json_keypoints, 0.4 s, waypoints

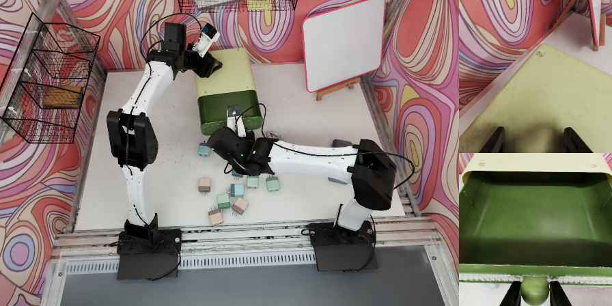R 290 25 191, 85 10 -51, 12 -99 0, 24. L 537 77 244, 52 -64 -56, -78 -62 -1, 52. Camera -188 39 933, 47 0 -88, -4 -100 -2
{"right": {"points": [187.2, 13.2, 252.5, 287.1, 46.6, 190.9, 292.2, 3.0, 191.1]}, "left": {"points": [474.2, 154.0, 311.6, 508.4, 54.0, 244.1, 564.9, 99.2, 244.6]}}

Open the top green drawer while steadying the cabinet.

{"right": {"points": [163.2, 0.4, 254.1, 260.9, 30.4, 189.0, 265.4, -2.7, 189.0]}, "left": {"points": [475.5, 155.1, 301.7, 508.2, 55.9, 232.5, 564.2, 100.7, 231.9]}}
